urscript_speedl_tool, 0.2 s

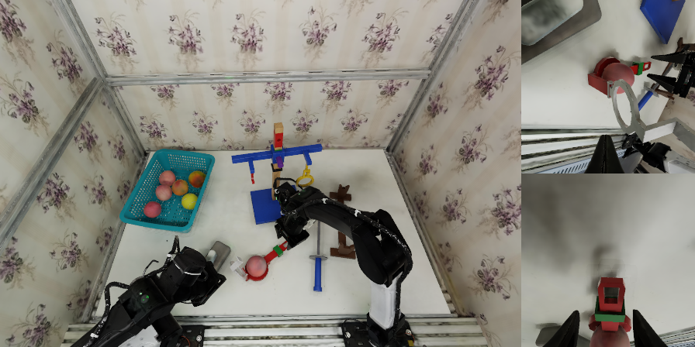R 73 871 393, -24 96 -12, 60 5 -80, 47. L -122 780 241, 52 76 39, 61 -65 46, 0. Camera 923, -1 78 63, 100 1 0

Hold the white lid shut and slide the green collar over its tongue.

speedl(in_tool([0.000, 0.025, 0.035, -0.11, -0.01, 0.00]), a=5) # right
rq_move(125) # right
speedl(in_tool([0.000, 0.000, 0.000, 0.00, 0.00, 0.00]), a=5) # left
rq_move(255) # left
